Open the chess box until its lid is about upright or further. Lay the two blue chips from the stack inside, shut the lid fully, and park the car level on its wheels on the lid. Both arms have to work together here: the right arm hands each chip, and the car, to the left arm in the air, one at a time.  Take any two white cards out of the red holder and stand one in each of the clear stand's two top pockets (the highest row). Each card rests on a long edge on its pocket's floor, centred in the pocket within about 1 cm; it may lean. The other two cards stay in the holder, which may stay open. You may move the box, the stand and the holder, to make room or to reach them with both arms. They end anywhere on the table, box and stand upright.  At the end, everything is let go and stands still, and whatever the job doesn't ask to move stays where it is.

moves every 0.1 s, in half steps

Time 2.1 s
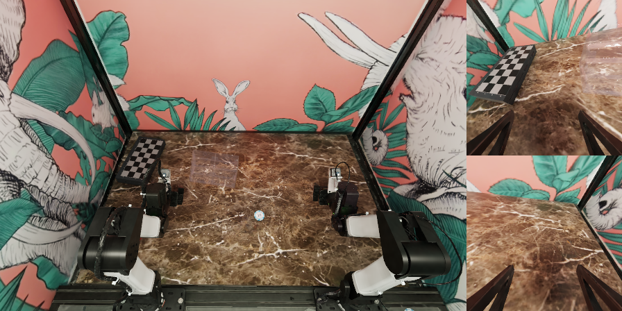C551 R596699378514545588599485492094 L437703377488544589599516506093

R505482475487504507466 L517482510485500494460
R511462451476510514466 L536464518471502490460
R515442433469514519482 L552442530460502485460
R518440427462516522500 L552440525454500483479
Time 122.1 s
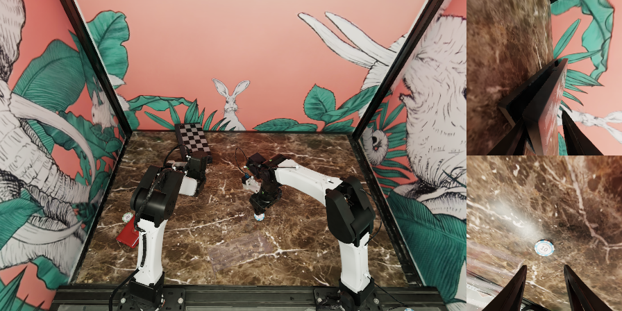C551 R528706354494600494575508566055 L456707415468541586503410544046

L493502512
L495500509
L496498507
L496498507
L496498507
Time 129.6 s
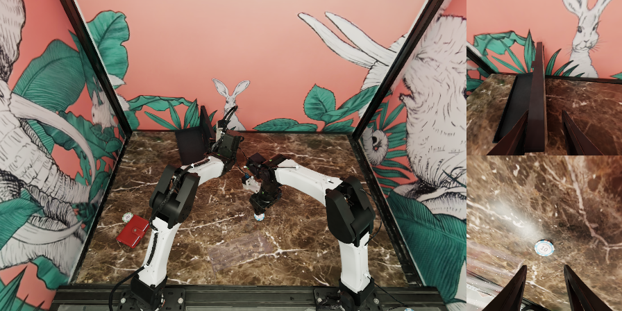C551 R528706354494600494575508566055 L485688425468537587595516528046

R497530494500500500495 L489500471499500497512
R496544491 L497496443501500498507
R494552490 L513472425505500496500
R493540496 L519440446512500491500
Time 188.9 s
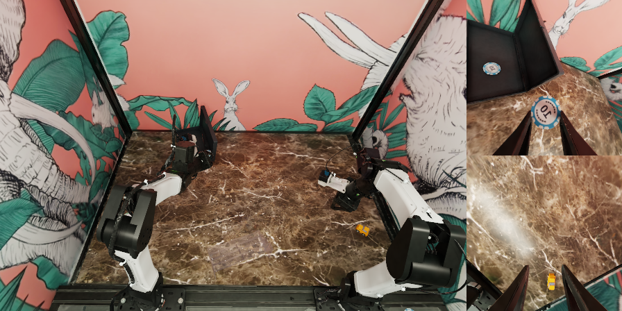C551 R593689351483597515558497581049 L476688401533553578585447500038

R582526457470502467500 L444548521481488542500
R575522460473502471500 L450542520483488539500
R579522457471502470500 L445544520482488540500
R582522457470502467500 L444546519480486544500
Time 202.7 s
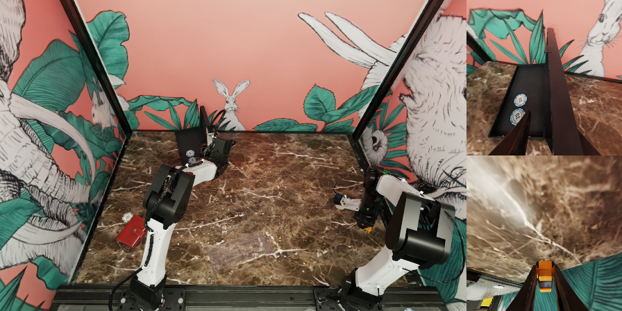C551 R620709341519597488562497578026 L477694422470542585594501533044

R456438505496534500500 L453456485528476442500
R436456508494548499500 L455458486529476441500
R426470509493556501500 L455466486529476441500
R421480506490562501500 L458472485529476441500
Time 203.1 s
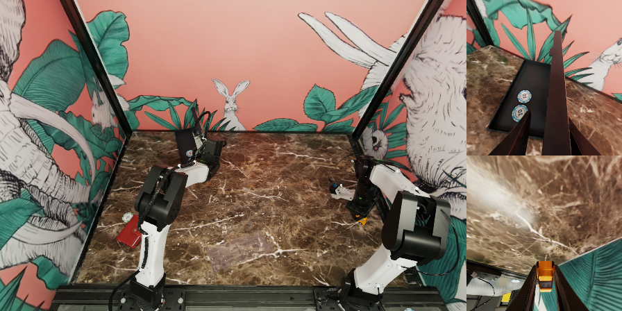C551 R613703345519597484574496567026 L469694420469543585587476543044

R421480506492564502500 L460476485529476441500
R421478510494566503500 L462480486529476441500
R421478510494566503500 L464480487531478442500
R418478511494568503500 L467482488531478442500
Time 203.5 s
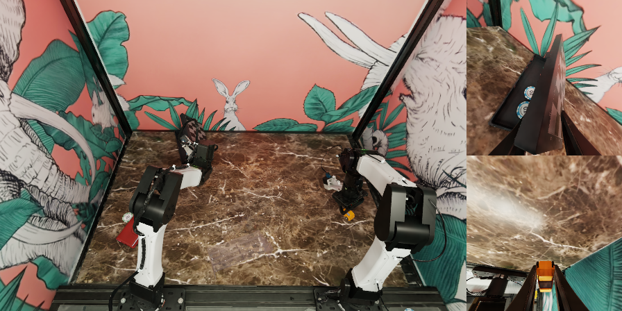C551 R602700350514597478590497544026 L462698417469544584573454551044

R416478510492568502500 L471480490531478442500
R416476510492566502500 L476480493532478443500
R416476510492566502500 L477480492532478443500
R417478508492566502500 L479486493532476443500
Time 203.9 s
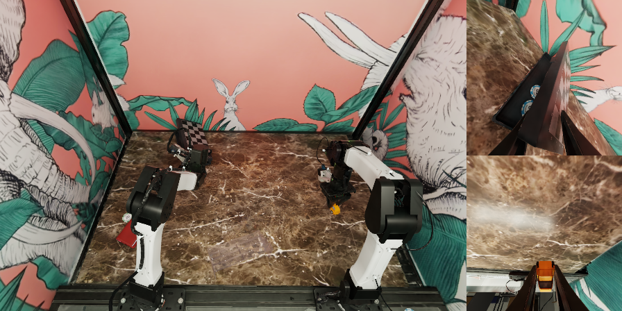C551 R592698356508596474598497518026 L457702416470545584553434554044

R417478508489566503500 L479490493531476442500
R415480507489566503500 L481494496530476443500
R415480507489566503500 L482502495529478445500
R416482503488566505500 L484506496525480452500
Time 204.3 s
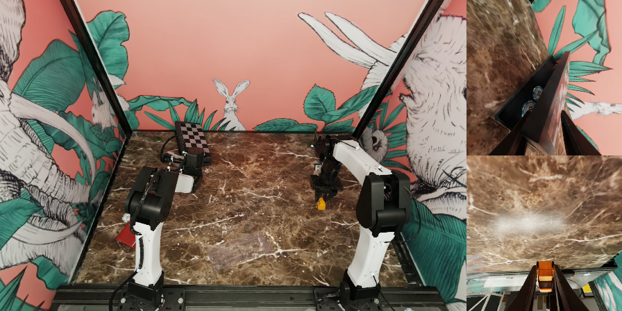C551 R583697359501596472600497493026 L455704415471544585532420552044

R418482502487566507500 L489512496521482459500
R419486500486564508500 L491516495518484464500
R422488500483564509500 L491516495516486468500
R420488499484562512500 L496508495514490476500
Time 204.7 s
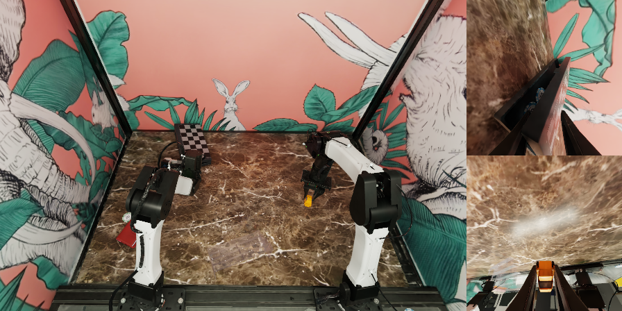C551 R572696362489595470593499462026 L453707415471543586512413548044

R420488499483562513500 L498502496510494483500
R418488499485562514500 L504496484509498489500
R415490505486562513500 L509494473507498492500
R414492509488562514500 L512492463506500494500
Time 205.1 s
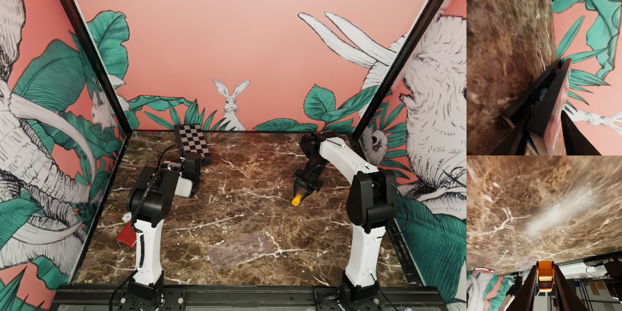C551 R563695362476592469579500438026 L452709413471543585508412547044

R414494509488562514500 L513482461507498495500
R416496510487562515500 L517476450507498495500
R416496506487560515500 L519476442506498497500
R421492506489558515500 L518476439506498497500
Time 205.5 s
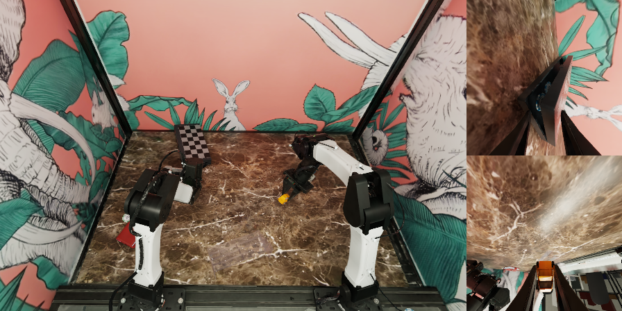C551 R553697363464589472559499419026 L455710406473544586508412548043

R427486507492552514500 L513474445506496497500
R438478508495546513500 L508466457509494496500
R454470508500532512500 L502464471511494497500
R461470508500528512500 L499468481511494497500
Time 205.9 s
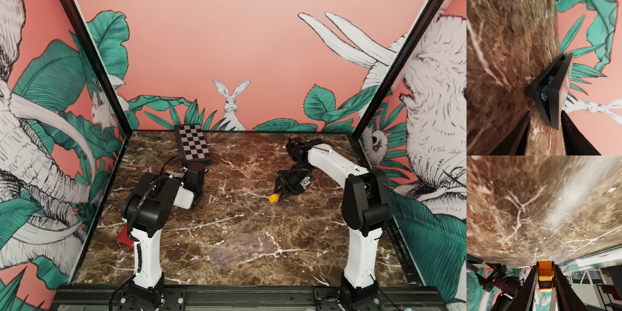C551 R547699364457587476543497410026 L457709401474544586508413548043

R464472503500524512500 L497474489508494498500
R465474501499522511500 L497476489508494498500
R464472498500520509500 L497476489508494498500
R465472501501518510500 L499476490508494498500
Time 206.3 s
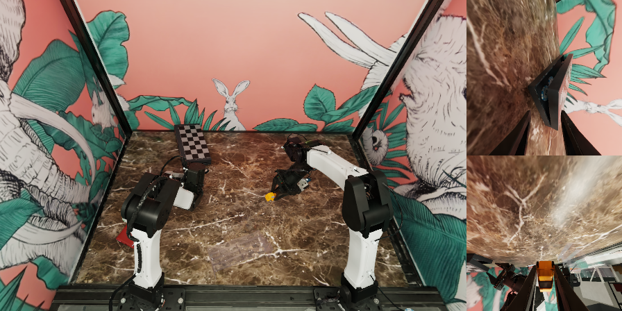C551 R544699364454586479534496406026 L457709401473544586508412548043

R466472499501518510500 L499476490508494498500
R469472498501516510500 L499476490508496498500
R476472498501512510500 L499476490508496498500
R481472496502508508500 L499476490508496498500
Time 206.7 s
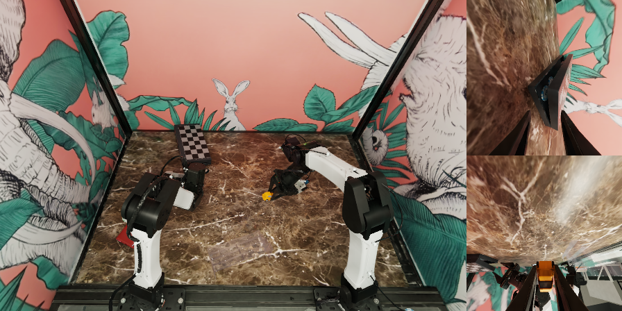C551 R541699364452586482528495404026 L457709401473544586508412547043

R484472496502504508500 L499476490508496498500
R485472494502504508500 L499476490508496498500
R486472492502502508500 L499476490508496498500
R486472492502502508500 L499478493506496497500
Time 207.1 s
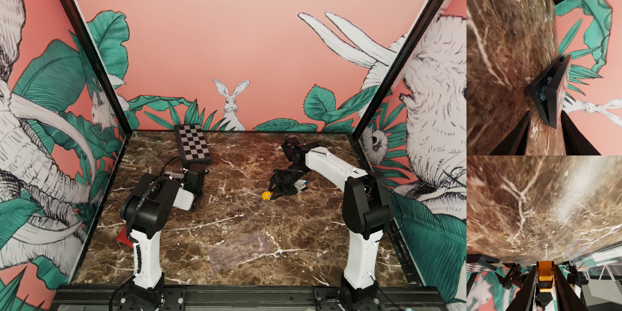C551 R541699365451585482526495404026 L457708400472543586507412547043

R488474493503500506500 L499484497505498498500
R488474493503502506500 L498492499
R488474493503500506500
R488474493503500506500 L498502496
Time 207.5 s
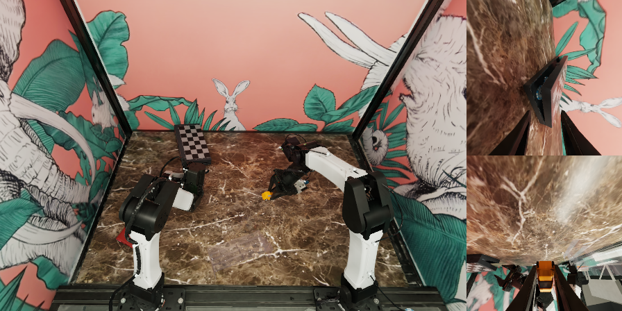C551 R541699365451585482526495404026 L457705400472541587506411544043

R488474493503500506500 L499502497
R488474493503500506500
R488474493503500506500
R489476491503500506500
R492484493
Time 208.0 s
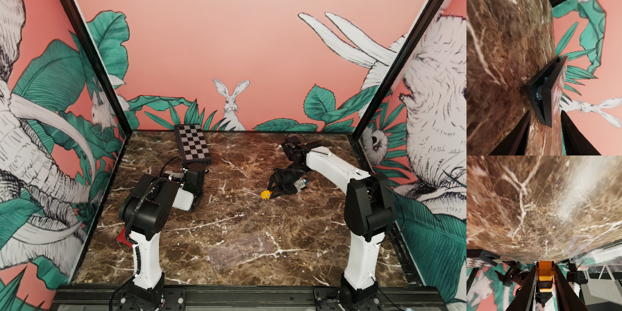C551 R540696364449585484527498404026 L457705400472541587506411544043

R496494495
hold
hold
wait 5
L497490501494508510495
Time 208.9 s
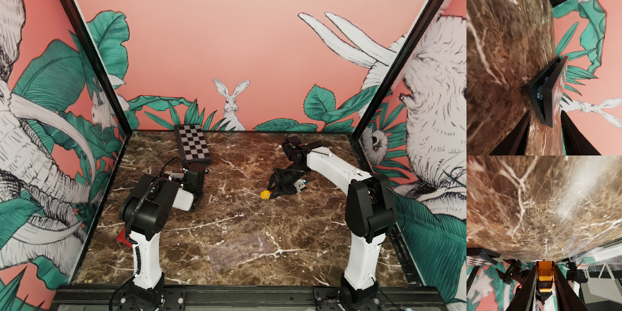C551 R540695364448584484526498404026 L457706399472541587506411544043

L496482502485518522495
L496476502480528532492
L498478503474534538492
L494486506469536542492
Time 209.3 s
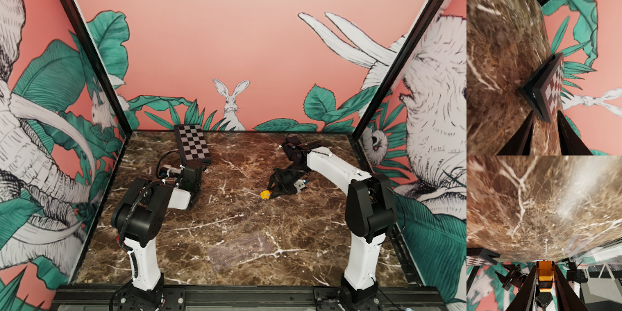C551 R540696364448584484526498404026 L456700399475543587522415548032

L498488508466538543492
L500488512466540543492
L500490512466542543492
L498494512469542542492
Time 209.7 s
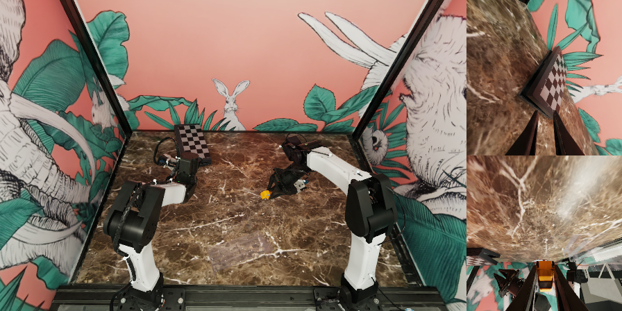C551 R540696364448584484526498404026 L455696401480549585546428552020

L497500514469544542492
L496502516472544542492
L497500521475546541493
L498502524477548540494
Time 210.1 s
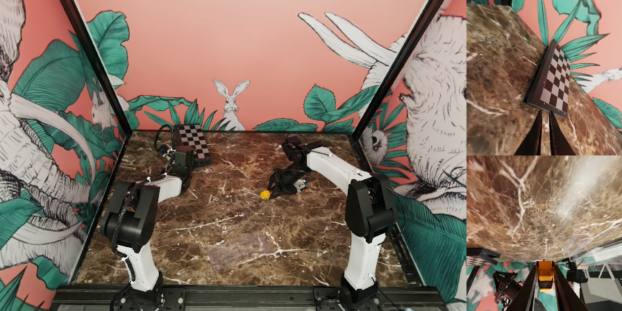C551 R540696364448584484526498404026 L454695403484554582565443550010

L497506526478550538495
L496514528478550538495
L497524530476550539500
L498534531473550540500
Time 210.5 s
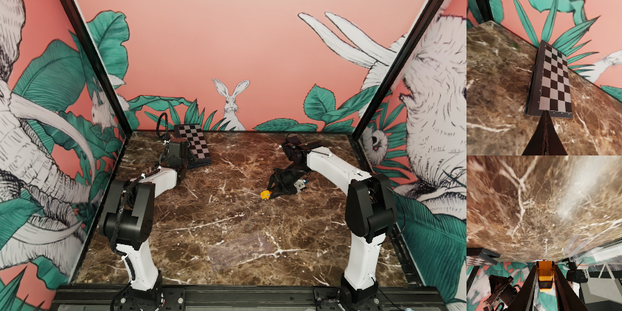C551 R540696364448584484526498404026 L452691408491557582583460538000

L498538529473550540500
L496538528474550538500
L494536527474550538500
L495538525474548538500
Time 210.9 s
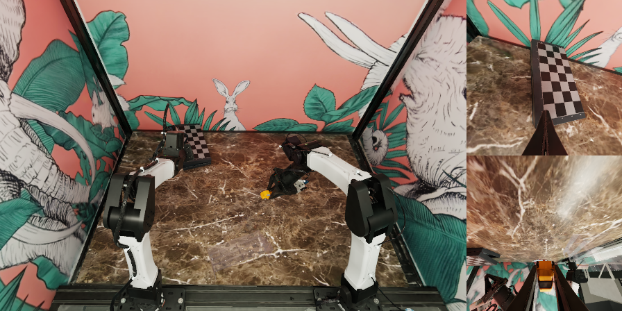C551 R540696364448584484526498404026 L450692413495563578596480522000

L494540522474550538500
L497554514477540528500
L497566510482530520500
L498578499482520511500
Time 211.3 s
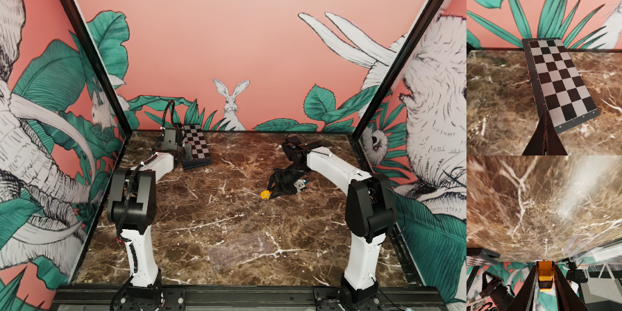C551 R540696364448584484526498404026 L450696417498568573600498504000

L500582496485514506500
L499580486483510502500
L497584473478506499500
L496586466476504498500
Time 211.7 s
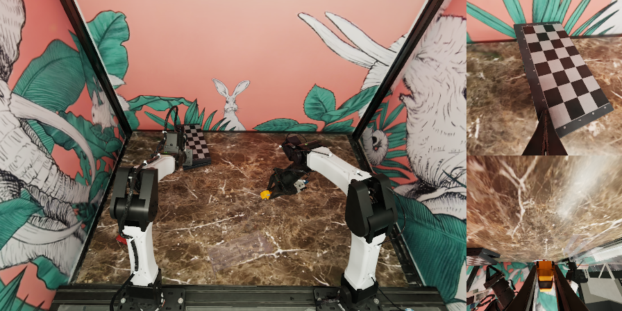C551 R540696364448584484526498404026 L450702416498571570600501501000

L497594457470504497500
L497610445463504497500
L494626433455504498500
L494642421450504499500
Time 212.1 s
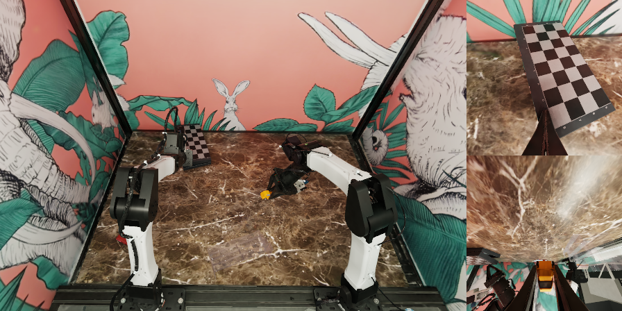C551 R540696364448584484526498404026 L450703415498571570600501501000

L496640422450504499500
L497632425451504498500
L495640415445504499500
L500500500500500500500
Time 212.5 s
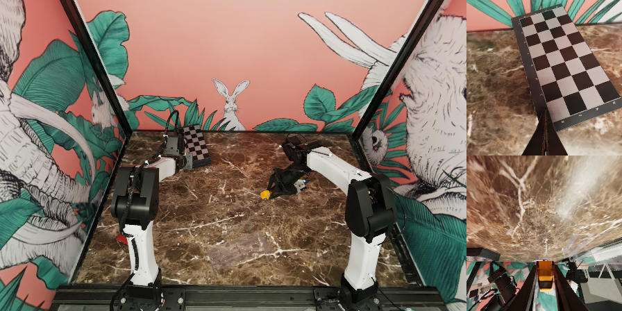C551 R540696364448584484526498404026 L449708413498574567600501501000

L500500500
L503504499
L499504497
L499504497
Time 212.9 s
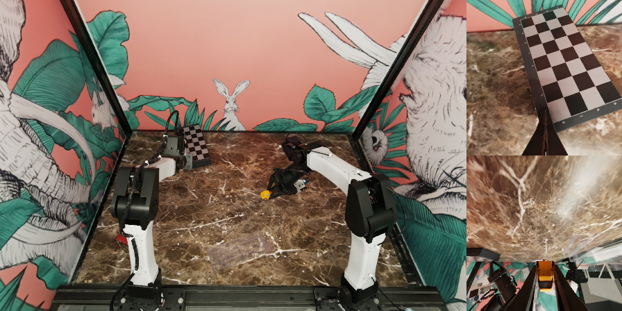C551 R540696364448584484526498404026 L449708413497574567600502502000

L499504497
L499504497
L499504497
L499504497
L499504497
L499504497
L502504497
L502504497
L502504497
L501504498
L501504498
L502504497
L502504497
L502504497
L499504497
L501504498
L503466490
L508428482
L518400471498506499540
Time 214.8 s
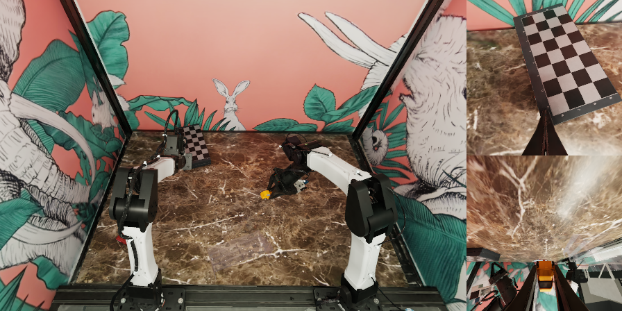C551 R540696364448584484526498404026 L449704411497575566600502502008

L531380469504510498540
L552402465506522497531
L566432457507534495509
L557468461503534495505
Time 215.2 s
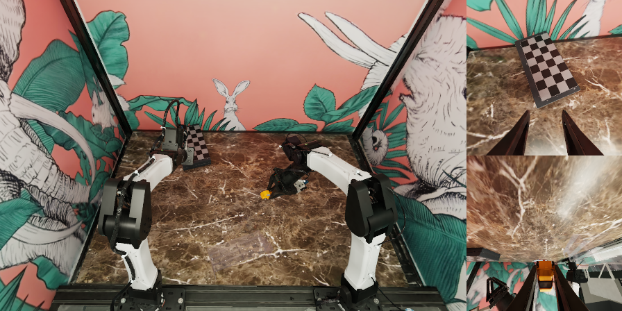C551 R540696364448584484526498404026 L455688405504572570600501493047

L562490455500538496500
L569490454503542495500
L568486460506538494500
L574472462511542493500
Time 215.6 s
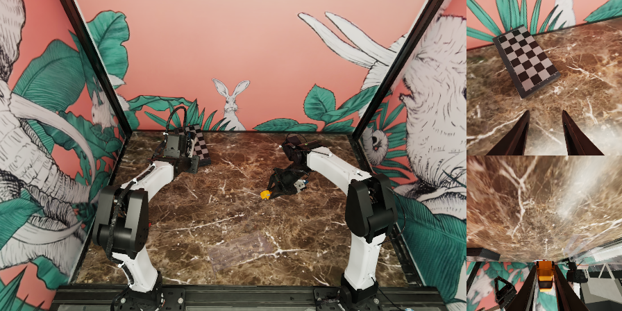C551 R540696364448584484526498404026 L462690398515573566598499478047

L578464464517544491500
L568466469516540493500
L574466466517542491500
L579464466517544491500
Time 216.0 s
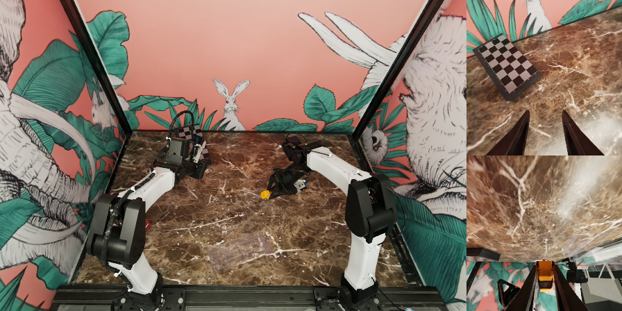C551 R540696364448584484526498404026 L472687390531570565591498459047

L572470467515540490500
L576470463515542490500
L578470459515544490500
L572474462512540491500
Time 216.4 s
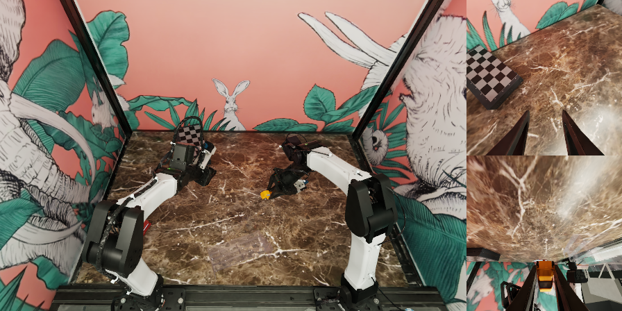C551 R540696364448584484526498404026 L482685383544566560582497443047

L575474460512542491500
L578476455509544492500
L576480455509542492500
L579482450508542491500
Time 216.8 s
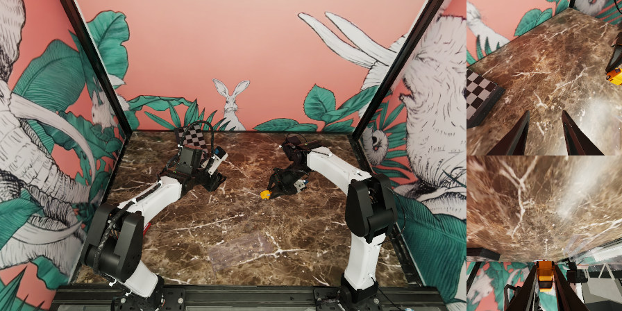C551 R540696364448584484526498404026 L492684376556564552570497429047

L577486445507544492500
L572486449507540492500
L574486446506542490500
L572486446505542491500
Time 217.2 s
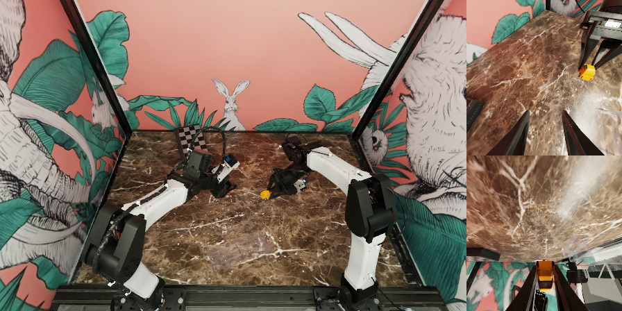C551 R540696364448584484526498404026 L502684368566562542556496417047

L571488448505540491500
L553488463505530491500
L545490470504526493500
L539492476502524492500
